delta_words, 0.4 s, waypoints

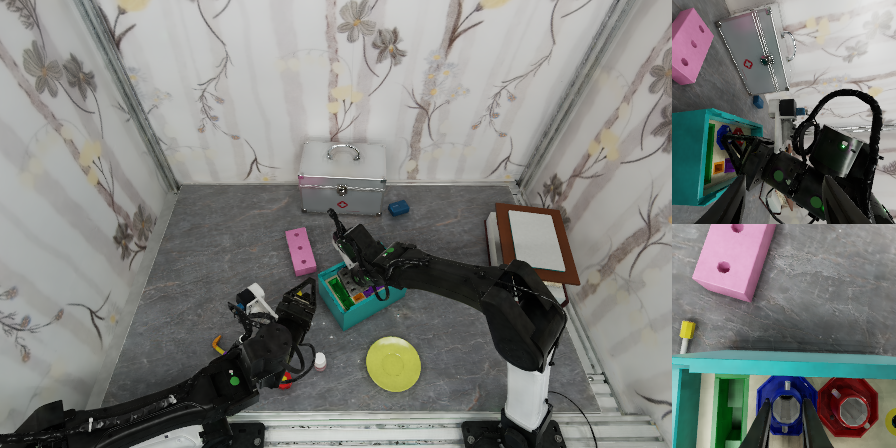R 42 798 475, -25 87 42, 85 -2 53, 24. L -56 666 363, 32 14 93, 23 -97 7, 55. Camera 881, 0 78 63, 100 0 0

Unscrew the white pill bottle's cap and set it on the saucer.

R right 1 up 3 near 1 tipaway 0 open 15 L right 3 down 2 near 2 cw 1 tipleft 2 open 1
